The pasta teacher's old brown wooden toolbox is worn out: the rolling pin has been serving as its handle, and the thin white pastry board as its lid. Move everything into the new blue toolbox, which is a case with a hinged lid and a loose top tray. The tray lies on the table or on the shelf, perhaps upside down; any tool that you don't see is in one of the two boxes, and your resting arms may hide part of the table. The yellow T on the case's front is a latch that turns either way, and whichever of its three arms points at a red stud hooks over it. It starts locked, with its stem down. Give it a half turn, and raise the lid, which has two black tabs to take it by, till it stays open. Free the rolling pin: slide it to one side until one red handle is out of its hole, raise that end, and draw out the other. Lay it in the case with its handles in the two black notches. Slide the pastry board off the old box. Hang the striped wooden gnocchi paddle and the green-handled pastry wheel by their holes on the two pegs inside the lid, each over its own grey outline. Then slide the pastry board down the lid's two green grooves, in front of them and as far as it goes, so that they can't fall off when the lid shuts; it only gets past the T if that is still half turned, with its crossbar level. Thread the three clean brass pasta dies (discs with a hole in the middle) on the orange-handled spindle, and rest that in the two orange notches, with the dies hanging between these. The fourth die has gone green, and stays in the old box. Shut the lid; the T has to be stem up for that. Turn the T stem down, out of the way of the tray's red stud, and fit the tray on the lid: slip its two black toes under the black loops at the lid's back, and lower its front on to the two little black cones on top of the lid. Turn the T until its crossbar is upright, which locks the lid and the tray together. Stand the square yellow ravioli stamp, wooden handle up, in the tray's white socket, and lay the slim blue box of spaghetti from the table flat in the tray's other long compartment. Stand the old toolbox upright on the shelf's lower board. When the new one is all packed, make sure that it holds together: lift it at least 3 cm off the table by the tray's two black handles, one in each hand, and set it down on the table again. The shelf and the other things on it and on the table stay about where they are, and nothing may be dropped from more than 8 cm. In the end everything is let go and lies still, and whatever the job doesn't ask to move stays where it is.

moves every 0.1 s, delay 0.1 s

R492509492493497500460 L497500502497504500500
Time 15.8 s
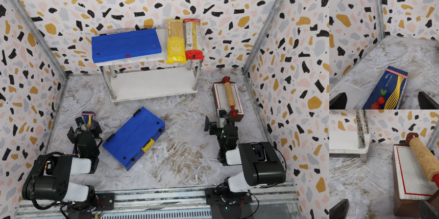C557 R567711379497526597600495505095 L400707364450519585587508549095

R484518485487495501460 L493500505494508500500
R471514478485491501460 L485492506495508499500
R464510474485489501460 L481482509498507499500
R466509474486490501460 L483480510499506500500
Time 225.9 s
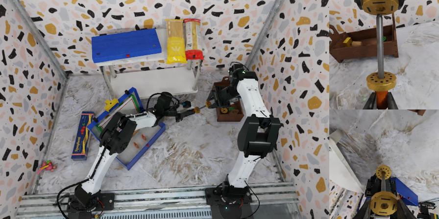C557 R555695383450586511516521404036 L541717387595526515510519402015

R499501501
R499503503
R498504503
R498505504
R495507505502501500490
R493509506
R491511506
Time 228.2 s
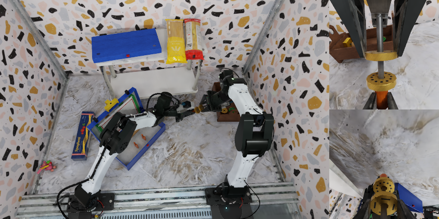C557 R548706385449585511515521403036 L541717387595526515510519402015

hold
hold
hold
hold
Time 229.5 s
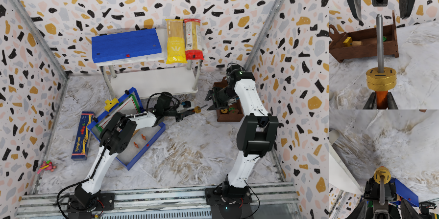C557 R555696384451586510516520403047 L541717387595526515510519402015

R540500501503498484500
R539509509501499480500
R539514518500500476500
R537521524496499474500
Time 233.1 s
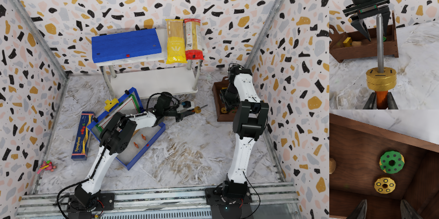C557 R584720395500600495524496403047 L541717387595526515510519402015

R501510505
R501509505
R501506506503500499500
R501504507503500499500
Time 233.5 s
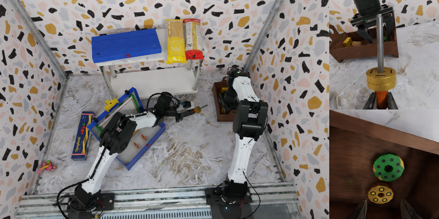C557 R584725394500600494524494403047 L541717387595526515510519402015

R501504506
R501507504
R501509503
R501508503
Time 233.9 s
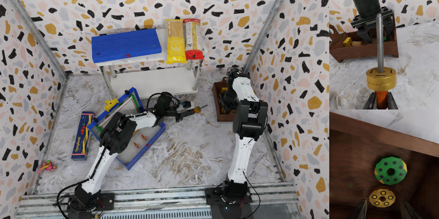C557 R584727394500600495524495403047 L541717387595526515510519402015

R501504504
R501501505
R500500505
R500500505
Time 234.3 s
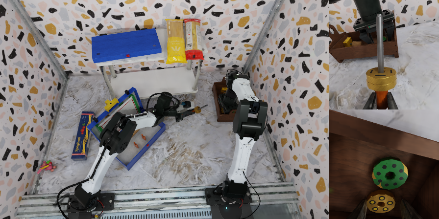C557 R584728394500600495524495403047 L541717387595526515510519402015

R500500505
R501500504
R501500504
R501500504
R500500503
R500500503501500500460
R500500503501500500460
R500499500499500501464
R500499500499500501464
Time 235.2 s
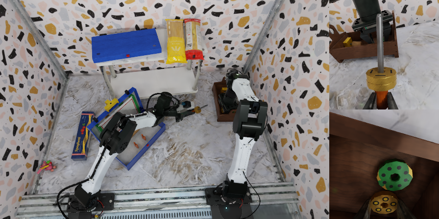C557 R584728395500600497524497403036 L541717387595526515510519402015

R499499499499500501464
R499499498
R499493497498500501490
R498488495497500501490
R498482494497500501490
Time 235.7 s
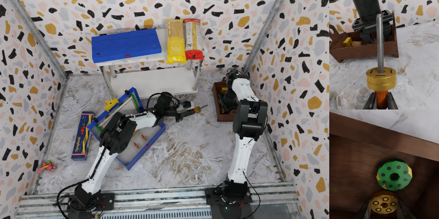C557 R584728395500600496524496403036 L541717387595526515510519402015

R498480493496500501490
R497474492496500502490
R496468492497500502490
R490465496500500506490
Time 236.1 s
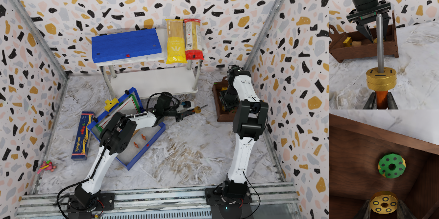C557 R584721395500600496524496403036 L541717387595526515510519402015

R483464499502500509490
R474459498506500516490
R467455495509499522490
R464449484510499526490
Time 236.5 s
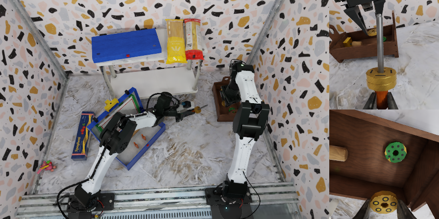C557 R581713397493600499525501403036 L541717387595526515510519402015

R463440477511498528490
R464438472510499529490
R464443472509499529490
R460455475507499528490
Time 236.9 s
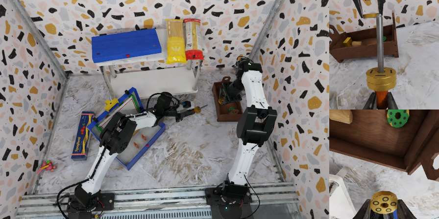C557 R573699391470595506523514404036 L541717387595526515510519402015

R459465479505499526490
R466472486505499520490
R470480492505499516490
R473485496505500513490
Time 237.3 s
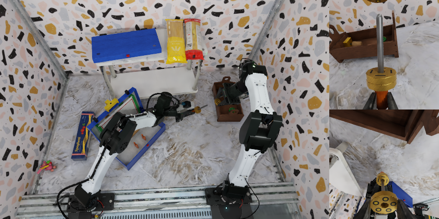C557 R564693385451587508520520404036 L541717387595526515510519402015

R478486498505500510490
R480489500505500507490
R483490500505501506490
R484492499504501505490
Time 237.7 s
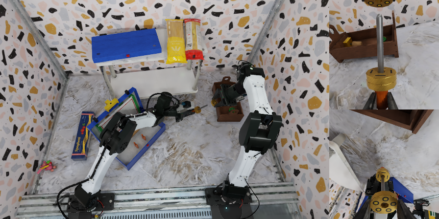C557 R561694384448585508520521404036 L541717387595526515510519402015

R486490499504501505490
R487489500504500504490
R487489499504500504490
R486491498503500504490
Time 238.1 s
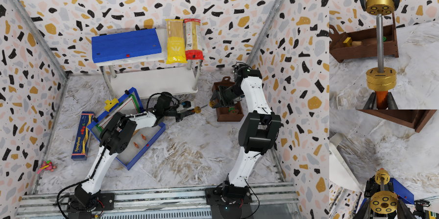C557 R559696385447585507520521404036 L541717387595526515510519402015

R486492497503500504490
R488489498503501504490
R490486498503501504490
R491485498504501504490
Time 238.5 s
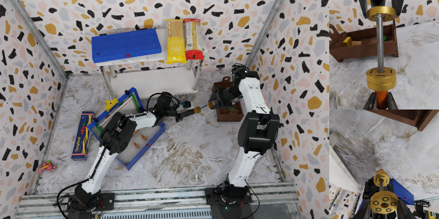C557 R558698384447585507520520404036 L541718387595527515510519402015

R491485498504500504490
R491485498504500504490
R491485498503500504490
R492486498503500504490
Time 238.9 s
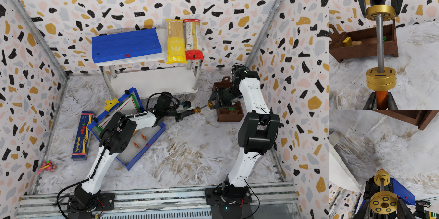C557 R557697384447584508520521404036 L541718387595527515510519402015

R495491498502500503490
R498496499
hold
hold
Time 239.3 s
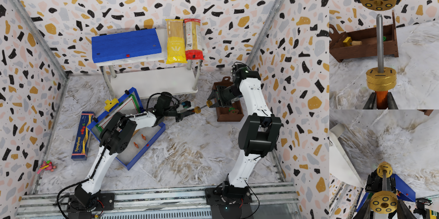C557 R555694384444582510519524405036 L541718387595527515510519402015

R501502500
R501502500
R501502500
R501502500
R501502500
R501502500
R501502500
R501502500
R501502500
hold
R500502500
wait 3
R498503499498500500490
R496504499496499500490
R496504499496499500490
R497503500497499500490
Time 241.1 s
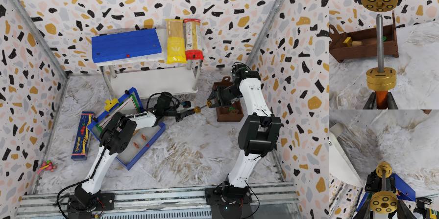C557 R555694383444582509519523405036 L541717387595526515510519402015

R498499501
R498497502
R498497503
R499496503
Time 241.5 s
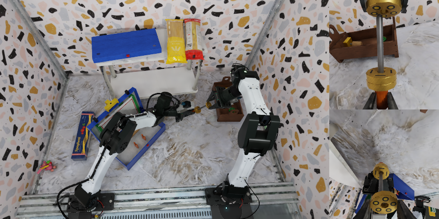C557 R555696383444582506519520404036 L541717387595526515510519402015

R499497503
hold
hold
hold
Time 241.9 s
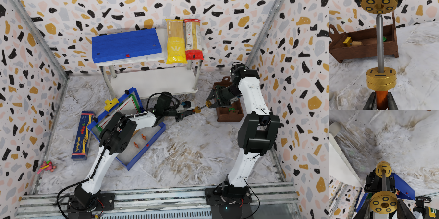C557 R554694384444582507520522404036 L541717387595526515510519402015

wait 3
R500502501
R499503502
R498504503501501499490
R497506504
R496509504
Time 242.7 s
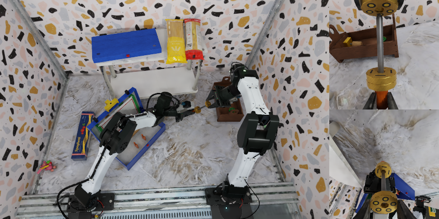C557 R554695384444583507520521404036 L541717387595526515510519402015

R495512504
R494515503
R492517503 L501498500
R490519501 L503496499
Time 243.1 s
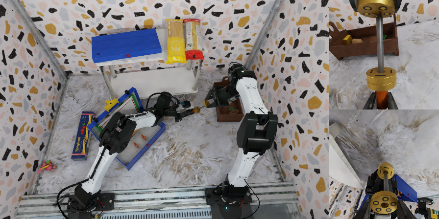C557 R552697386444583509519522404036 L539719388595529515511517402015

R489519500 L504494498502502498490
R488519499 L506490498503502497490
R487517498 L507487497504502496490
R486516497 L508484497504503496490
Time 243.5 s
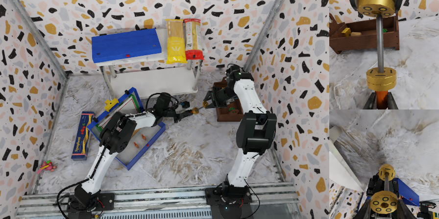C557 R552700387445583510517523404036 L538722388594531516512515402015

R485516495498498501490 L508482496505503495490
R483516494498497501490 L509480496505504495490
R482516494497497502490 L509478496505504495490
R483514493497496502490 L510476496506504494490
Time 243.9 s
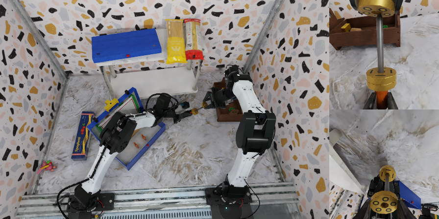C557 R551702387446584511517523404036 L537724388593533517513514402015

R483513492497496502490 L511475495506504494490
R484512491497496502490 L511475495506504494490
R484512491497496503490 L511475495506504494490
R484512491496496503490 L512474494506505493490
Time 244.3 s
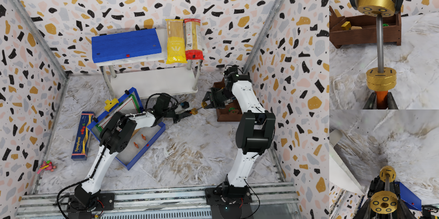C557 R551703388447584512517524404036 L537724389593534517513513402015

R484511490496496503490 L512474494506505493490
R484511490496496503490 L512473494506505493490
R484511490496496503490 L512473494507505493490
R484511490496496503490 L512473494507505493490
R488506487495496503490 L512474494506505493490
R492501484495496503490 L512473494506505493490
R494497483495496503490 L512473494506505493490
R497494483495496503490 L512474495507505493490
R498491484495496503490 L511475496506504494490
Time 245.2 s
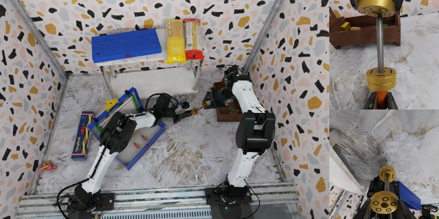C557 R552702387447584510517522404036 L538724388593532516512514402015

R499490486496496503490 L508477497505503495490
R500489488497497503490 L506481498504503496490
R501490490498497503490 L503485500502502497490
R502490491499497503490 L501489501
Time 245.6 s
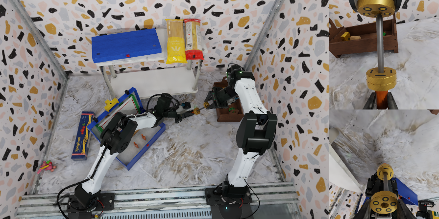C557 R553698385447584507518520404036 L540720387595528515510517402015

R503490493500497503490 L499492502
R505490494500497502490 L497496502
R507489496 L496499503
R506492498501498501490 L495503503498497502490
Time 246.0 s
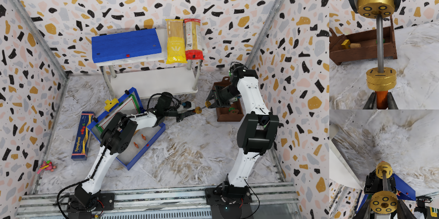C557 R554694383445583506519519404036 L542717387596525513508520402015

R505497500 L495508504497497503490
R503503500501499501490 L494515503496497504490
R503505504 L494521503495497505490
R502507504 L493523503495497506490
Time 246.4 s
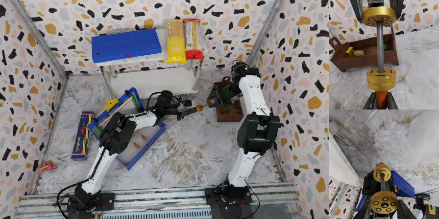C557 R554692383444583505519519404036 L542712387597522513508523403015

R500510503 L493523503495497506490
R500510503 L493523503495497506490
R501508503 L493521503495497505490
R502504502 L494518503496497504490
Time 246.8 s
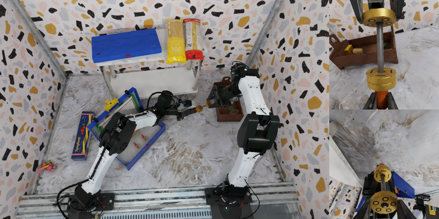C557 R554693383444583506519519404036 L542713387596524513508521403015

R502504502 L495517502497498503490
R502504501 L496516500497499503490
R502504500 L497515500497499503490
R502502500 L497514500497499502490
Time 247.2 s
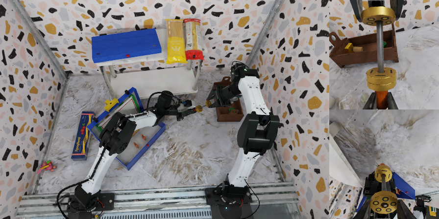C557 R554694383444583506519520404036 L542714387596525514509520403015

L498511500
L498510500
L499507500
R500498499 L500505501
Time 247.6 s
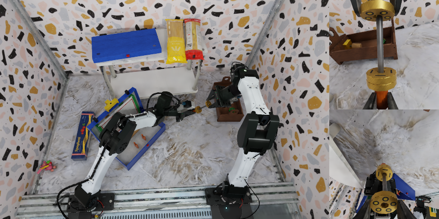C557 R554695384444583507519520404036 L541716386595526514509519402015

R500498499 L500504501
R500498499 L501504501
R500498499
R500498499 L501498501
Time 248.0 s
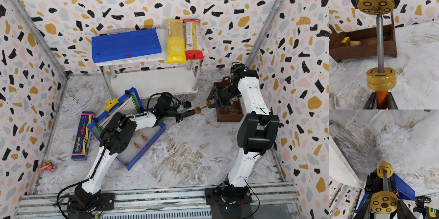C557 R554695384444583507520521404036 L541718386595527514509518402015

R500498499 L501495501
R500498499 L501495501
R500498499 L501495501
R500498499 L501496500
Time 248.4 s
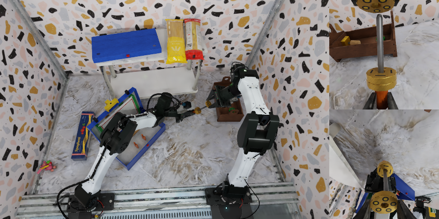C557 R554695384444583507520521404036 L541718387595527514509518402015

R500498499 L501496500
R500498499 L501496500
R500498499 L501497500
L501497500
L500497500
L500497500
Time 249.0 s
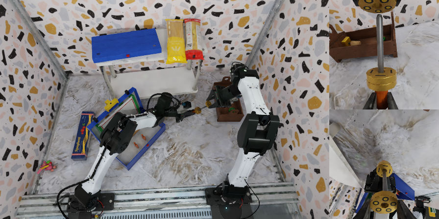C557 R554695383444583506520521404036 L541718387595527514510518402015

L500497500
L501497500
R501503500 L500497500
R502505499 L500497500
R502505499 L501497500
R502503500 L500497500
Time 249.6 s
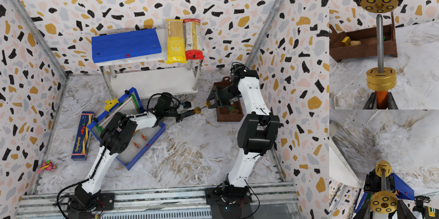C557 R554695383444583506520520404036 L541718387595527514510518402015

R502501502 L500497500
R502501503 L500497500
R502501503 L501498500
R502501503 L500498500
R502501502 L500498500
L500498500
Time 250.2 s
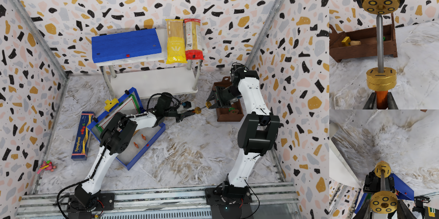C557 R555695383444583506520521404036 L541718387595527514510518402015

L500498500
L500498500
L500498500
L500498500
L500498500
L500498500
L500498500
L500498500
L500498500
L500498500
L500498500
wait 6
R498502501
R497503502
R496504503
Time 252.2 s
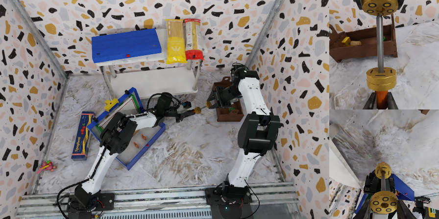C557 R555696383444583507520521404036 L541718387595527514510518402015

R496505504
R494508505500501500490
R492511506
R490513506
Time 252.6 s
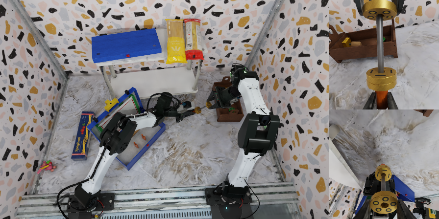C557 R555697384444583507520521404036 L541717387595527514510518402015

R489514506
R489515506
R489515505
R490514505
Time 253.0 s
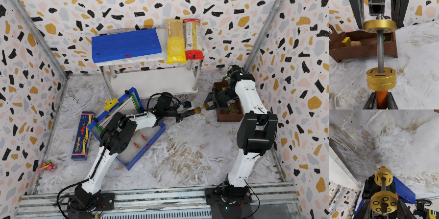C557 R552700384444583507520522404036 L541718387595527514510518402015

R491512505
R492510504
R493510503
R492511503
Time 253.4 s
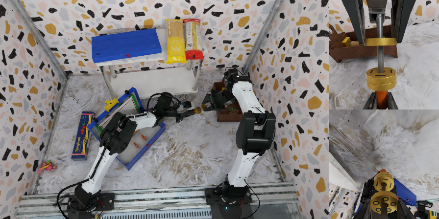C557 R550703384444583507520522404036 L541718387595527514510518402015

R492511502
R494508502498501499490
R496505502
R498503501
